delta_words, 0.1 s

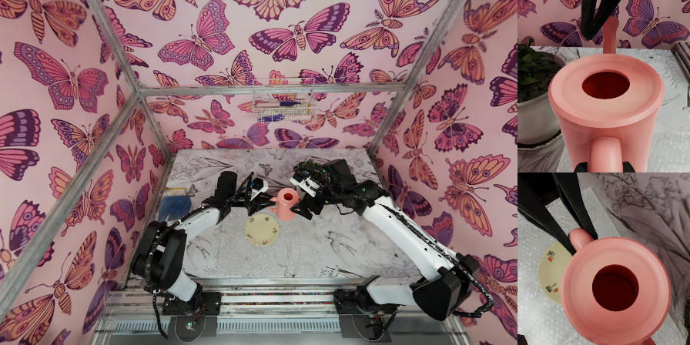R 134 646 397, -61 72 33, 51 3 86, 92. L 41 692 420, 97 22 9, 9 -1 -100, 18. Camera 895, -1 78 63, 100 1 0

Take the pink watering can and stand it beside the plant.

R left 20 down 28 away 19 cw 2 L right 0 tipaway 0 close 18
